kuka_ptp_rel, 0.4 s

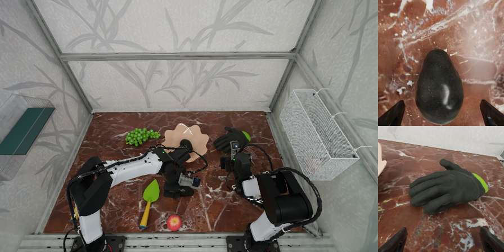R joints 8 92 21 44 8 -5, 380 -272 65, 89 -1 -45, 5 -99 13, 94. L joints -50 109 75 -49 12 51, 216 -10 55, -8 -24 -97, -98 21 2, 92. Camera -123 -59 886, 64 0 -76, 0 -100 -1

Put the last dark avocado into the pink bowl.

L: PTP_REL {A1 -0.52, A2 1.59, A3 -1.02, A4 2.62, A5 0.03, A6 -0.22}
L: GRIP(93.4)
